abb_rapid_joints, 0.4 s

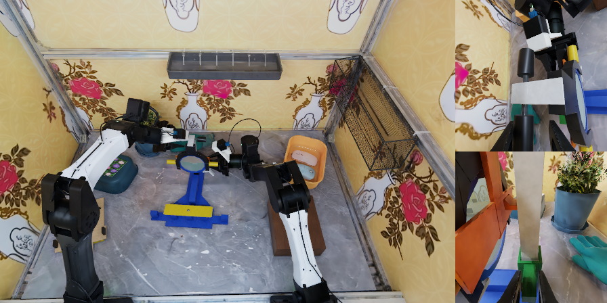R joints 16 142 90 33 -69 -18, 492 -2 100, 7 99 -12, 100 -7 2, 18. L joints -14 118 107 -39 38 79, 488 81 227, 35 -71 -60, -83 6 -55, 36. Camera -133 -62 902, 64 -2 -76, -2 -100 1
T_ROB_R: MoveAbsJ [15.8,141.6,90.2,33.4,-69.2,-17.6], vmax, fine, tool0;
T_ROB_R: g_MoveTo 17.7;
T_ROB_L: MoveAbsJ [-13.8,117.6,107.3,-39.2,38.2,79.2], vmax, fine, tool0;
T_ROB_L: g_MoveTo 35.6;

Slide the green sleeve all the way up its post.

T_ROB_R: MoveAbsJ [15.8,141.8,90.2,31.4,-68.8,-18.7], vmax, fine, tool0;
T_ROB_R: g_MoveTo 25.1;
T_ROB_L: MoveAbsJ [-8.5,110.7,102.6,-42.8,42.0,85.1], vmax, fine, tool0;
T_ROB_L: g_MoveTo 35.8;
